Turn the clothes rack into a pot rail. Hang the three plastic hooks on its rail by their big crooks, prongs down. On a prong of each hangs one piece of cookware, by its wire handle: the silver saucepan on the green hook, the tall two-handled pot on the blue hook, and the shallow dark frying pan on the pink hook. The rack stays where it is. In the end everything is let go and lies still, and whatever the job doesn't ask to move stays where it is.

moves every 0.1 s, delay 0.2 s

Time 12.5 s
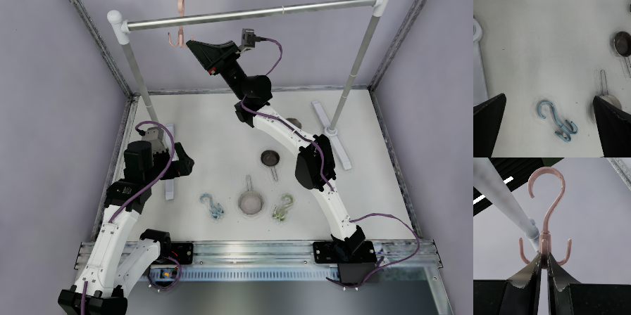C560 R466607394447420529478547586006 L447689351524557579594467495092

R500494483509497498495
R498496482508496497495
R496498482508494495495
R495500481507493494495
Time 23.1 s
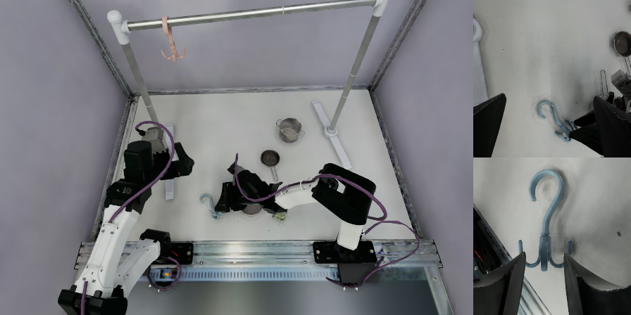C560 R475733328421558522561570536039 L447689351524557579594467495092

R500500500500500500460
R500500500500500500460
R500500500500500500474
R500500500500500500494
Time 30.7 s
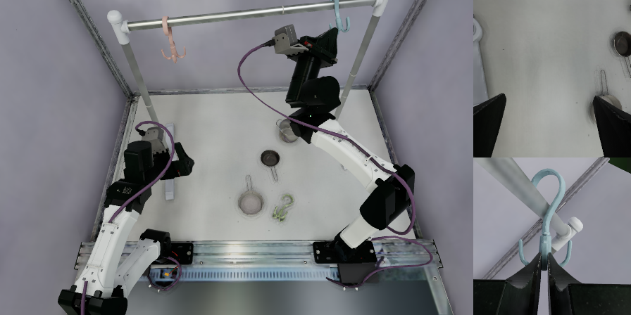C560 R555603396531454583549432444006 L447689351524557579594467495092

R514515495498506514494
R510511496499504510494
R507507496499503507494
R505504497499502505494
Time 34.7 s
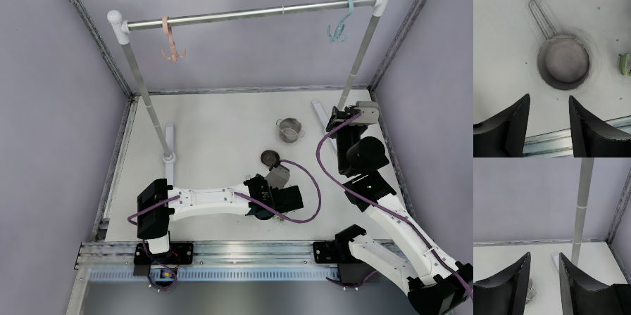C560 R567652371502489599599513499029 L512710324498575566580541456041

R493563478473491544500 L543515466525519513500
R497551481478495537500 L535518474523516510500
R495538489483497526500 L519517492518511509500
R494525494489497518500 L510515504514507507500
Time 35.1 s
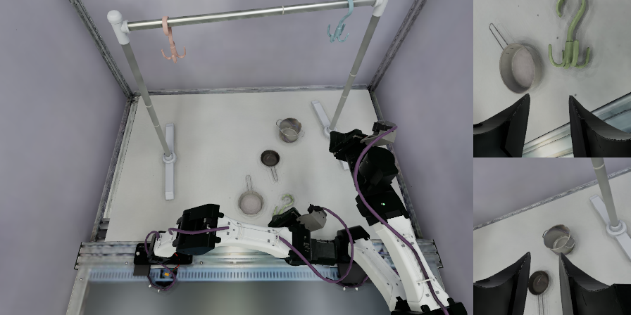C560 R569670362495512599584554498029 L529720309506561579561560449041

R493512499494497510500 L503506511510503505500
R496506502497498505500 L499501513508502503500
R498502504 L495499512507501504500
R499500505 L493499511507500505500
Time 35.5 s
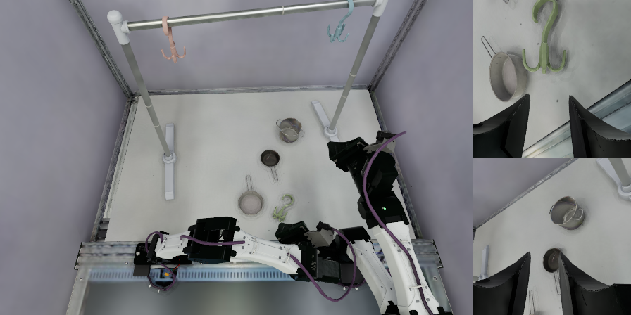C560 R568676360491521597576565493029 L533725308509556583557565450041

R500499505 L493497510506500505500
R500499505 L493496509506500505500
R501499505 L493496509506500505500
R501499505 L493496509506500505500
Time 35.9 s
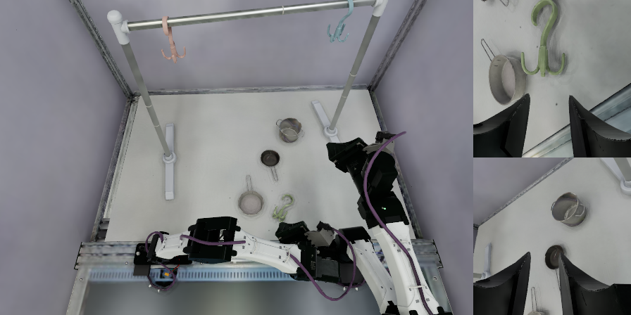C560 R568676359490522597575565493029 L533726308509555583557566450041

R501498504 L493497508505500504500
R500496503 L494498506504500504500
R499495502 L495499503502500503500
R500496501 L495500501
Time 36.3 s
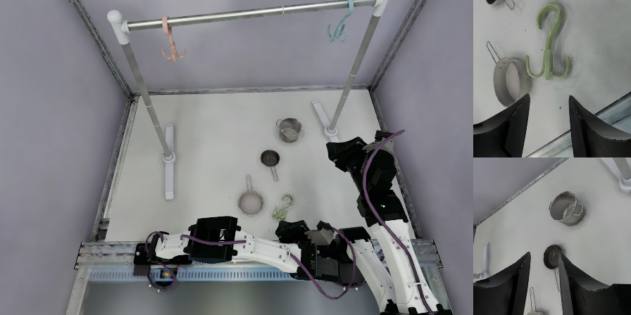C560 R568677360490523597575565492029 L533725310509552585556568453041

R500498501 L497501500
L498501500
hold
hold
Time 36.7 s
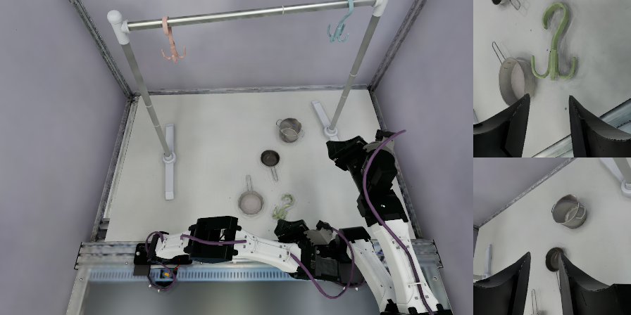C560 R568676361490521597575566493029 L532724310508551586554570454041

hold
L505504504
L510507508499502500500
L512512516
L513516522498501500500
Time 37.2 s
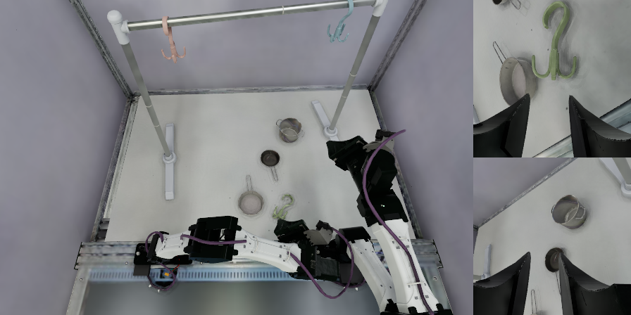C560 R568676361490521597576565493029 L531725311507551586553571454041

L511517522
L509516520498500499500
L507513512
L507509506498501498500
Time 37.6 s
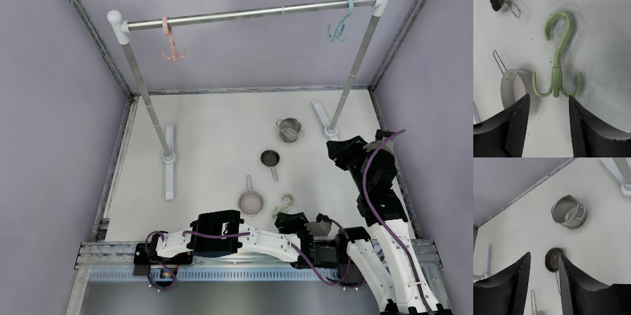C560 R568676361490521597576565493029 L532729319504551586551573454041

L508506501498501497500
L508504498498501497500
L507504498498500497500
L506504498498500497500
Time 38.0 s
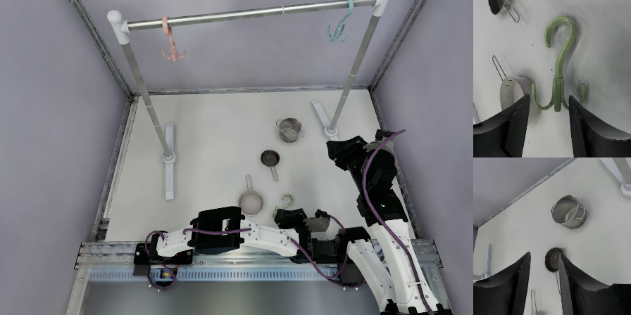C560 R568676361490521597576565493029 L532730321504551586550573454041

L506503498498500497500
L506502498498500496500
L506502498498500496500
L505502498498500497500
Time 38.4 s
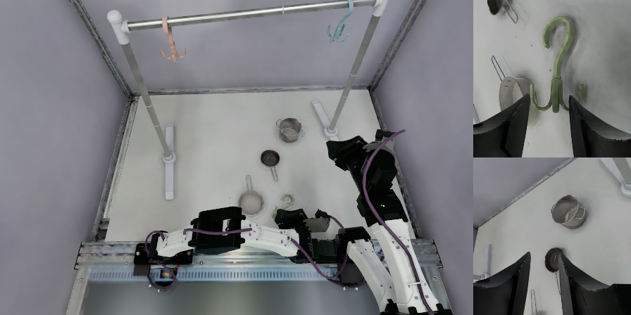C560 R568676361490521597576565493029 L532731321504551586550573454041

L503501498
L502501498
hold
hold
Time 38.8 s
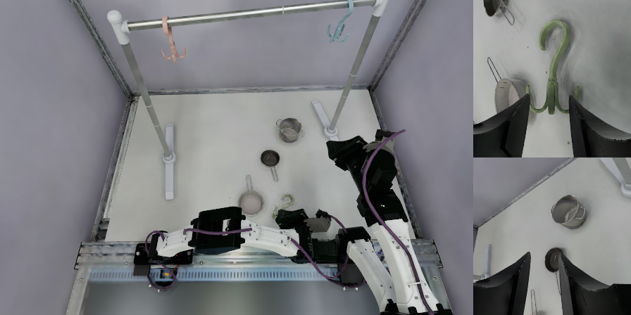C560 R568676361490521597576565493029 L533731321506552585552572453041

hold
hold
L501499500500500500460
L501499500500500500460
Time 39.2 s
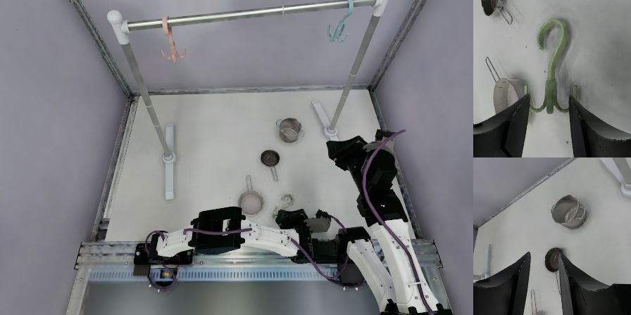C560 R568676361490521597576565493029 L533731321506552585552571453041

L501499500500500500474
L501499500500500500495
L501499500500500500495
L500499500500500500495
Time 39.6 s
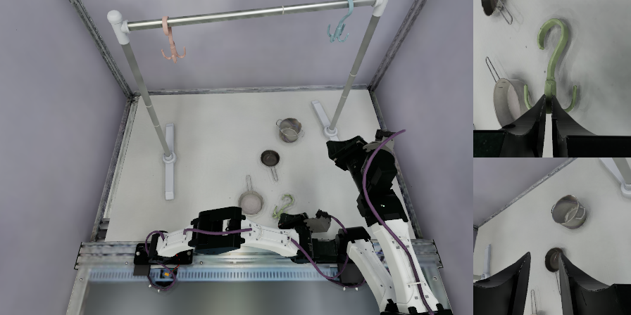C560 R568676361490521597576565493029 L533731321506552585552571453006

L498492500
L496486499499500502495
L499471500497500496495
L503457501494499490495
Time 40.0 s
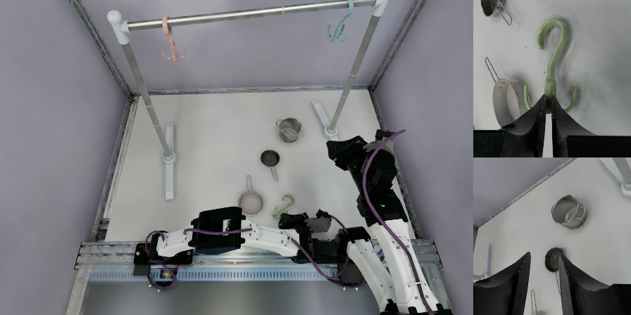C560 R568676361490521597576565493029 L533731321506553585552571452006

L498437509490498479495
L493416518487496468495
L483401527487496458495
L477399532488497453495
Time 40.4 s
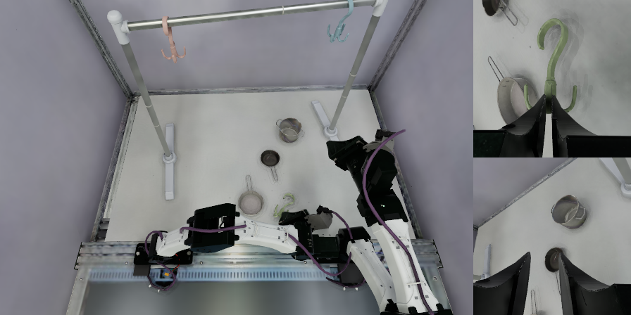C560 R568676361490521597576565493029 L533721322510558581560561449006

L476405532492500451495
L479409531496503451495
L481410530503506451495
L482406529508508450495
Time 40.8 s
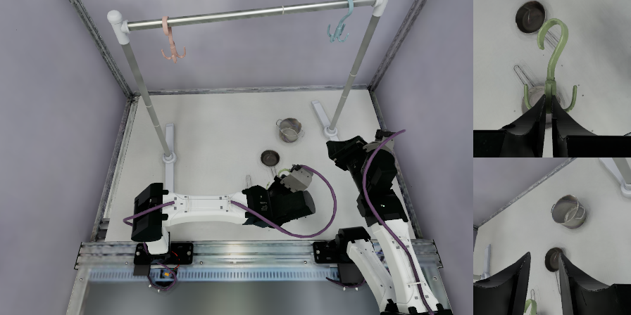C560 R568676361490521597576565493029 L522690334532555577583523450006

L480401528516510450495
L478396528522510450495
L475393526530510452495
L473391523536509454495
